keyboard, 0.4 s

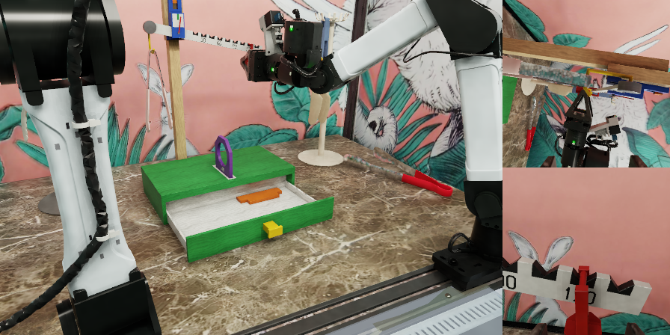R 5 104 918, -52 -3 86, 85 3 52, 49. L -252 49 716, 49 19 85, 1 -98 21, 48. Camera 410, 0 38 92, 100 0 0

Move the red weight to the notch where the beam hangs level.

R> x49 L> x1
